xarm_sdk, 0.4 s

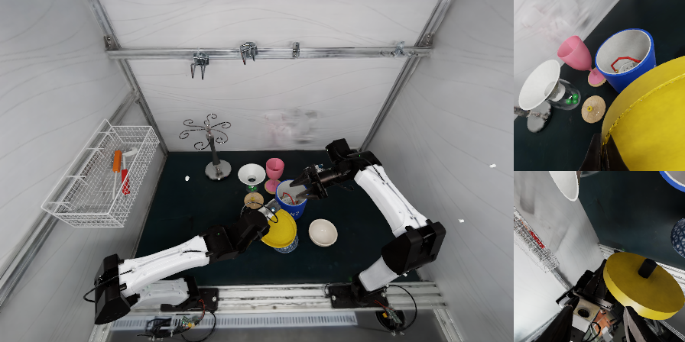R 276 -77 295, -7 87 -49, -41 -47 -78, 49. L 229 46 223, 78 -37 -51, -61 -64 -46, 4. Camera -131 64 888, 64 -1 -77, -2 -100 0
right.set_servo_cartesian([276.2, -77.5, 294.7, -122.0, 22.9, -9.0])
right.set_gripper_position(451)
left.set_servo_cartesian([229.4, 45.6, 223.4, -137.8, -46.7, -77.0])
left.set_gripper_position(33)

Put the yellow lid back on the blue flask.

right.set_servo_cartesian([275.2, -75.4, 301.6, -121.3, 22.0, -8.3])
right.set_gripper_position(456)
left.set_servo_cartesian([251.5, 40.5, 276.4, -98.0, -44.0, -122.7])
left.set_gripper_position(0)
